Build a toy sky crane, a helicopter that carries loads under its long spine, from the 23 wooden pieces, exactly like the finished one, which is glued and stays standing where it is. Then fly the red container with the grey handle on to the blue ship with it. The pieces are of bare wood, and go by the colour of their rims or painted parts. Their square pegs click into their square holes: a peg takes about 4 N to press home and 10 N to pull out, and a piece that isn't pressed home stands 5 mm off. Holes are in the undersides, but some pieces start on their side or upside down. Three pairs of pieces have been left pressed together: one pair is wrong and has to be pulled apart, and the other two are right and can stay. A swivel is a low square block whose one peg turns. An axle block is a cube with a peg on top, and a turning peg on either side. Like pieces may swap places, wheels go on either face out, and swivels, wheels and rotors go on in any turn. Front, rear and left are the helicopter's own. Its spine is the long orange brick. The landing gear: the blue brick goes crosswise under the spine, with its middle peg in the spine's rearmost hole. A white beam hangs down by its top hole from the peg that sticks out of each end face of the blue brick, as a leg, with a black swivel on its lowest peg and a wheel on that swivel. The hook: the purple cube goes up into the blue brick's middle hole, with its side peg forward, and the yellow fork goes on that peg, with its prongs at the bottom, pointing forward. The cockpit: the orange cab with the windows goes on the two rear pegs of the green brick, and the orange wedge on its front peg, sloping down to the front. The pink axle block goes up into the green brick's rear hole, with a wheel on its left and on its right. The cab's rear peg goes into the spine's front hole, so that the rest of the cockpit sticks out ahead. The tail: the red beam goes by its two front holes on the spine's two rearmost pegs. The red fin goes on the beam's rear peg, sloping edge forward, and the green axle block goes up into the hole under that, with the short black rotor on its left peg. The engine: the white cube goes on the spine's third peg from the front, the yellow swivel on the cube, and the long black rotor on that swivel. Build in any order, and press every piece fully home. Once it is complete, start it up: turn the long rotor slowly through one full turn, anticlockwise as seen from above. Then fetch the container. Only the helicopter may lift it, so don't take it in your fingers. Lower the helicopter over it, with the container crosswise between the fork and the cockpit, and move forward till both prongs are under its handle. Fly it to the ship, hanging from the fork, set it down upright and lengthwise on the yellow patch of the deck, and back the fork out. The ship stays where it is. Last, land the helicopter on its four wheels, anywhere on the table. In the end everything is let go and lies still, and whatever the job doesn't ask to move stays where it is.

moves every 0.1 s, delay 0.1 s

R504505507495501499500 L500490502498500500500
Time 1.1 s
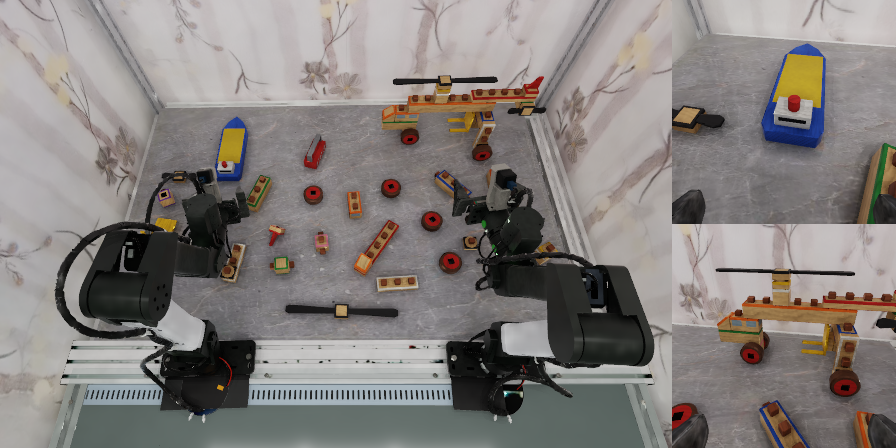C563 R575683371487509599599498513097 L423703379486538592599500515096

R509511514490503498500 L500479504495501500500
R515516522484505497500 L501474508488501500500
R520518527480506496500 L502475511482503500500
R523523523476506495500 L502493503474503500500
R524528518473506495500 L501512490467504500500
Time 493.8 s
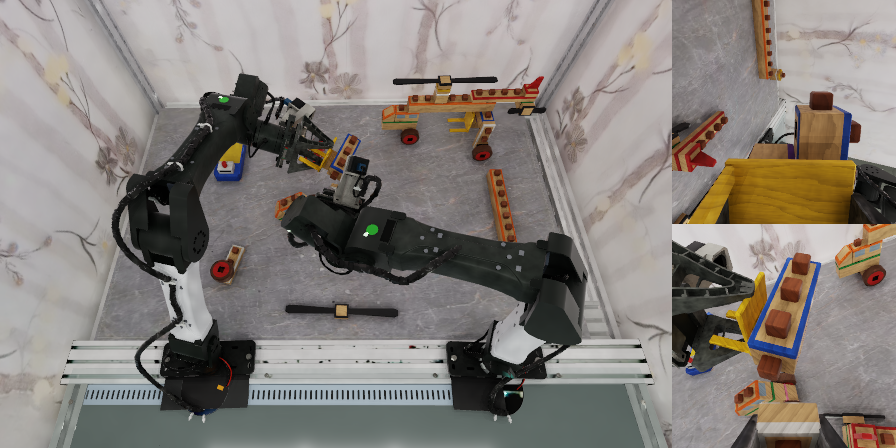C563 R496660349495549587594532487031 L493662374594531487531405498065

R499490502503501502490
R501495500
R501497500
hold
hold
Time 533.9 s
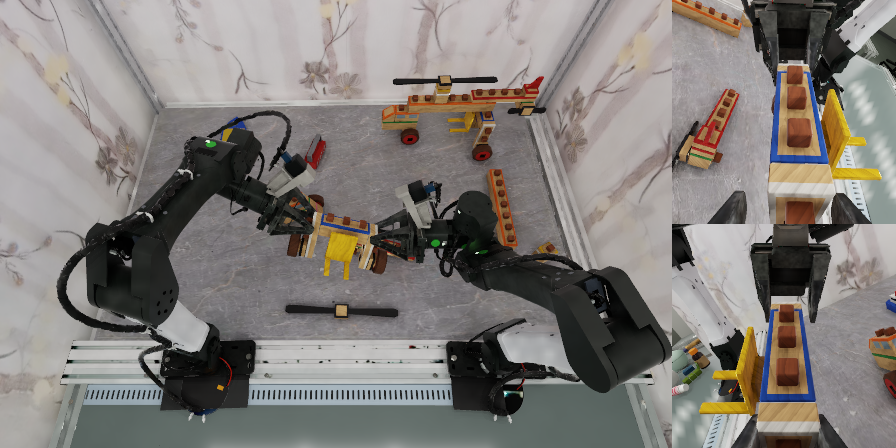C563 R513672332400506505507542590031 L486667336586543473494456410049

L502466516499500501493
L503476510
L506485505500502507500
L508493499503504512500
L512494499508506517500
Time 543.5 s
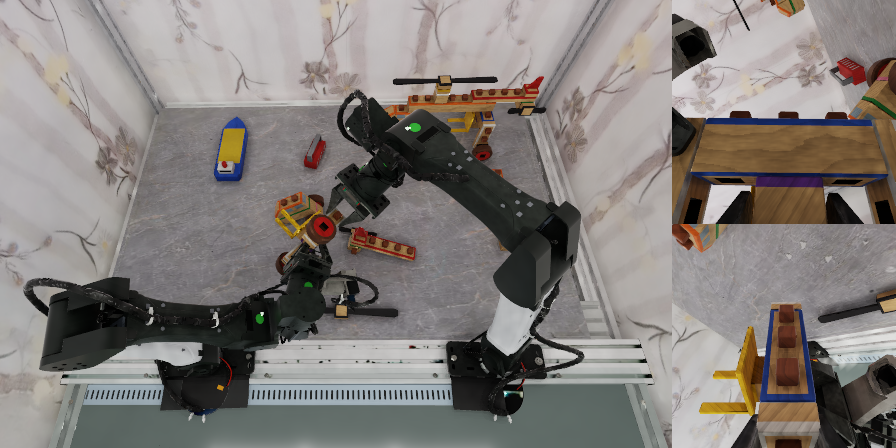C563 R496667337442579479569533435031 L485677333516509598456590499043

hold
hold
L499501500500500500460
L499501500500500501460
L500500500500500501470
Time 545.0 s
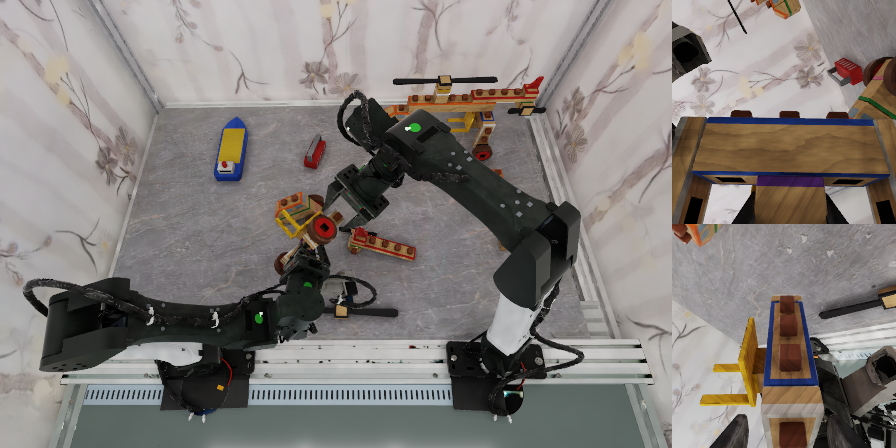C563 R495667336441578477568533435049 L484678333516510598453588499031

R517494514 L501496499501499497490
R524499525 L501496499
R528506533 L501496500
R533515533506498498508 L500496500500499497490
R535518529509496497508 L500496500500498497490
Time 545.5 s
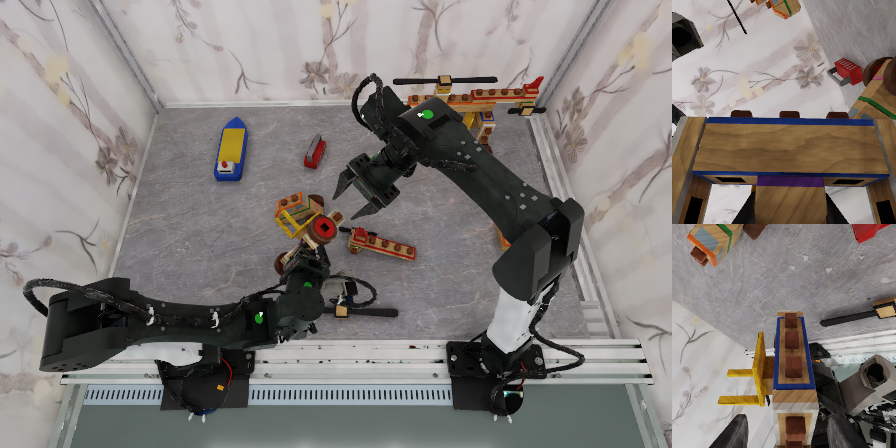C563 R501666343441578480567533434051 L484678333516510598453588499031

R531514522511495497505 L500496500
R535516520513494496500 L500496501
R539516520516494495500 L501497501
R544514521518494494500
R547510522521494494500
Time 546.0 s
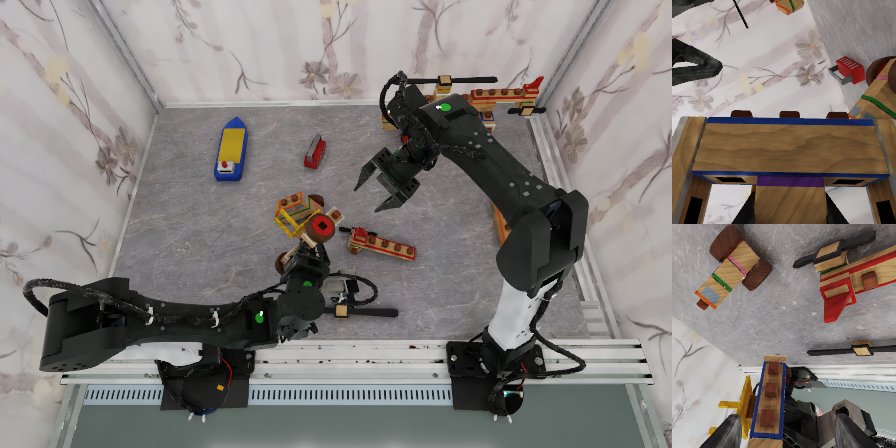C563 R513673351443581484570537439057 L484677334515509598456590498031

R547507521522494493500
R547508519521493493500
R548510517521493491500
R549512516520492490500
R549512514519492489500
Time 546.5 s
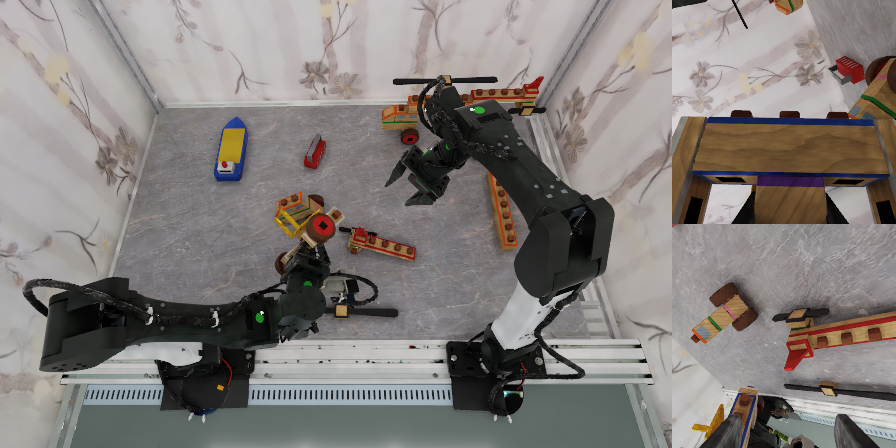C563 R530678357448586497575543450057 L484677334514510598455590498031

R550511512519492489500
R551511510519492488500
R551511508518492487500
R551510506517491486500
R551512505516491485500
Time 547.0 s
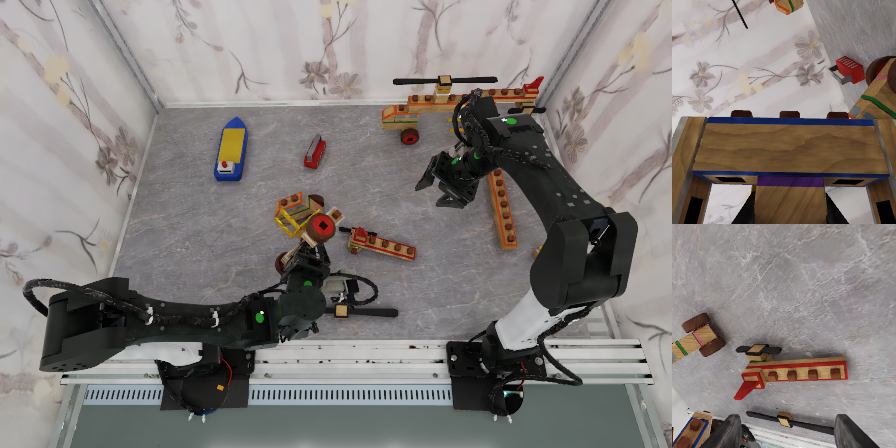C563 R549684360458590510583543463057 L484677334514510598456590498031

R551513503515491485500
R551513500514491484500
R551512498513491484500
R551511496513491483500
R551512494511491482500
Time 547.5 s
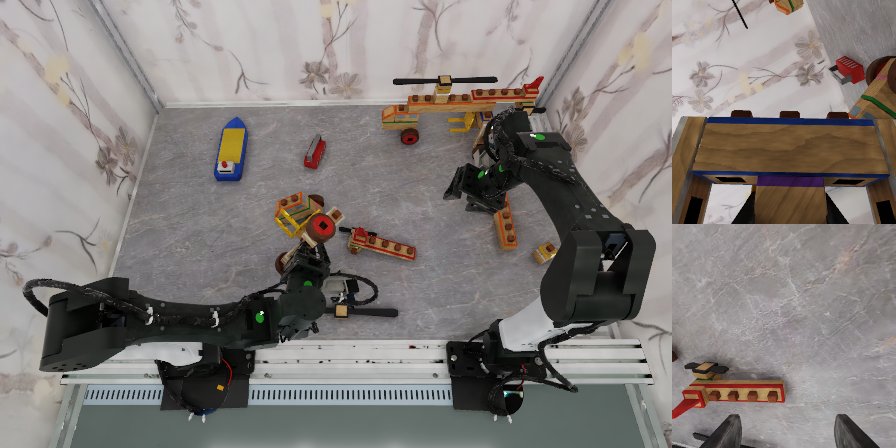C563 R565690358468593517590536473057 L484677334514510598456590498031

R551512491510490482500
R550513490509490482500
R550514487508490481500
R548514485507490481500
R547513484506490481500
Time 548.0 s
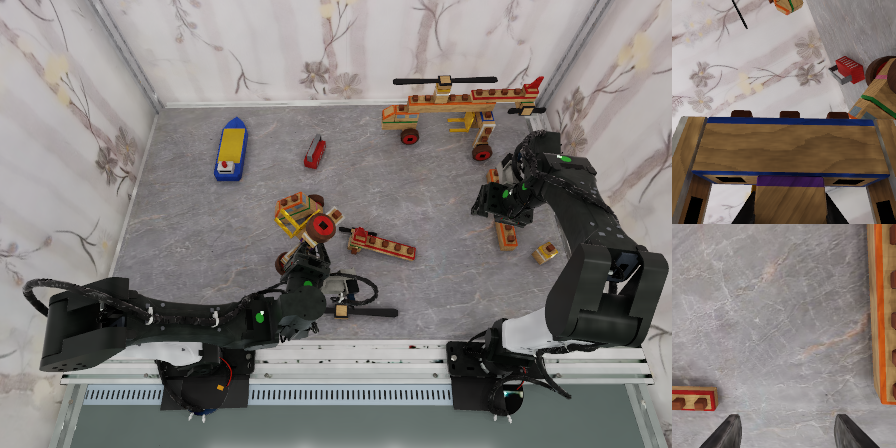C563 R583696352482596523597521485057 L484677334514510598455589498031

R544512484505491481500
R539510485503491482500
R533508486502492484500
R529506488502493486500
R525506489501495488500
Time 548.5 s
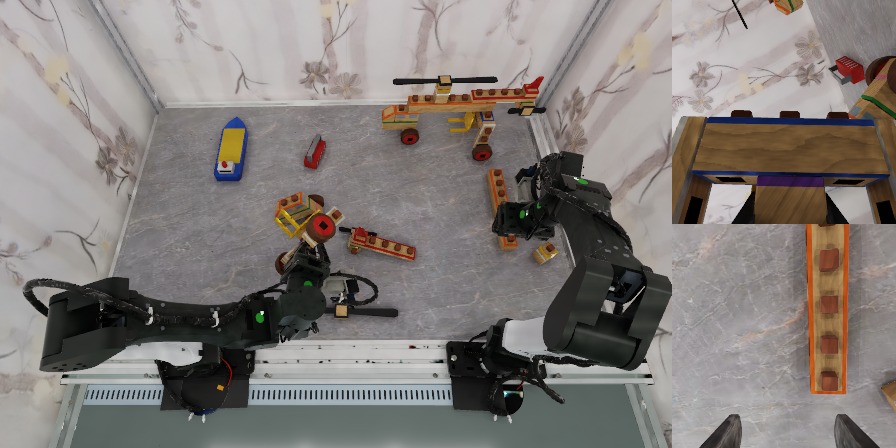C563 R593700346493597525599509493057 L484677334514510598455589498031

R519503492501496490500
R515505496501497492500
R513506498501498493500
R512508498500499494500
R512509498500500494500
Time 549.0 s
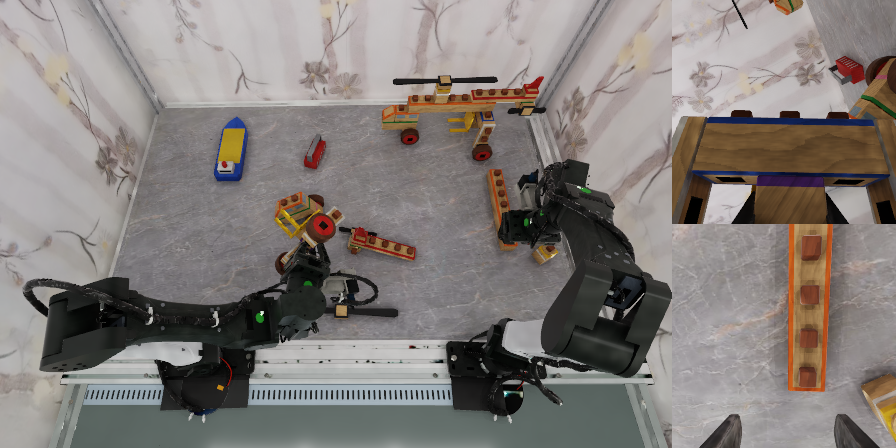C563 R597703344497597526600503498057 L484677334514510598455589498031

R512510499500500494500
R512511498499501495500
R512508498499501495500
R511507498499501495500
R510506497498501496500
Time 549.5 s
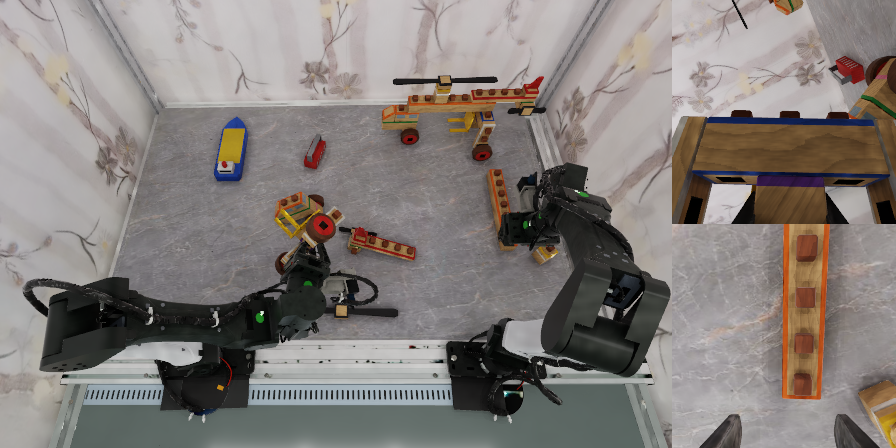C563 R598705345499596528600501499057 L484677334514510598455589498031

R509505496498501496500
R509505496498501496500
R509505496498501496500
R507504497498501497500
R505503498
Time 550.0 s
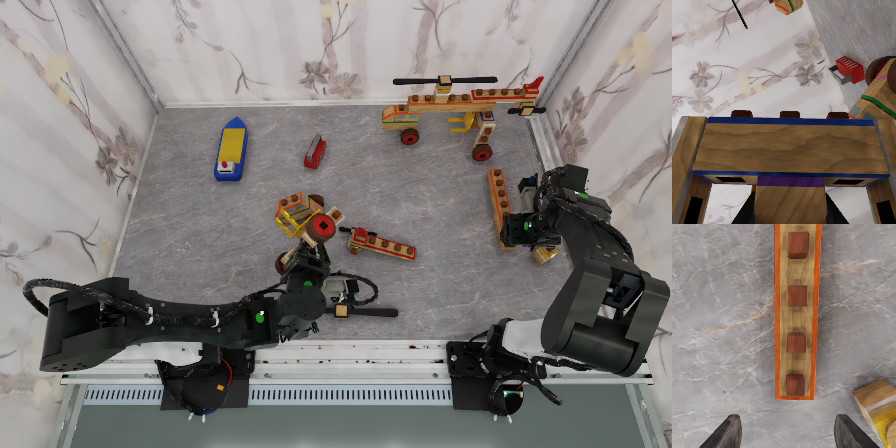C563 R599706344501596527600499499057 L484677334514510598455589498031

R503501499
hold
hold
hold
hold
